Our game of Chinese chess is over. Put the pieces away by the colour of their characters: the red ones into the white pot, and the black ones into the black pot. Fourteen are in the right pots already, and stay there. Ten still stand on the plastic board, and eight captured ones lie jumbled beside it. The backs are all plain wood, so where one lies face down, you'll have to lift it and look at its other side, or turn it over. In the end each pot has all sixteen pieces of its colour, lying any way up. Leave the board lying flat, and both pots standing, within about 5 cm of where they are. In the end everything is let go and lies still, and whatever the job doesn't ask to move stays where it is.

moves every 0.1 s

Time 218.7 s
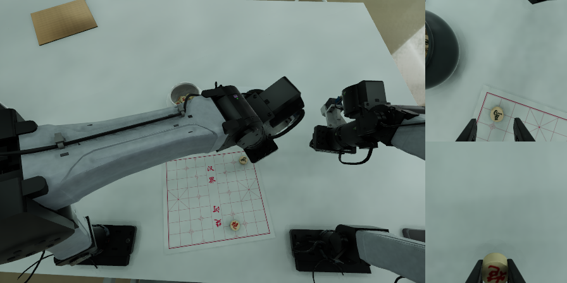C567 R577630300500597523599503488025 L530613293538590522544503410039

R463482504502494500490 L489491451499512501500
R464482507503494500490 L488492451499512501500
R464483508504494499490 L487494450499512501500
R463483509504494499490 L487495451499512501500
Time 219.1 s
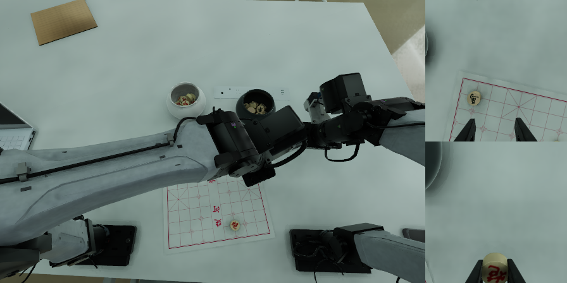C567 R563625302496597525600505497025 L527614279537591517534503406040

R463483510505493499490 L487497451498512501500
R463484512505493499490 L487498452498512502500
R463487513504493499490 L486500452498511502505
R462490514504493499490 L485502452498511502505
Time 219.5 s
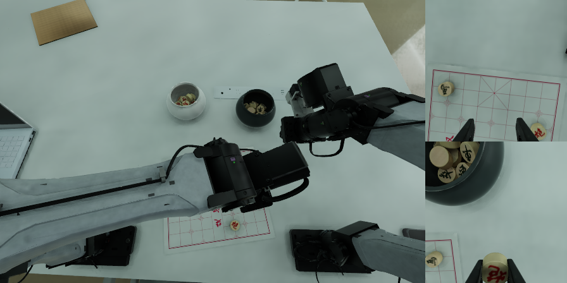C567 R550620305491595530599506508025 L525616265535593512523503403044

R462492514504492499490 L483504453498510502500
R462492515504492499490 L483505455498509501500
R461492518505491499490 L484507459498508501500
R460491520506491499490 L485508461498507500500
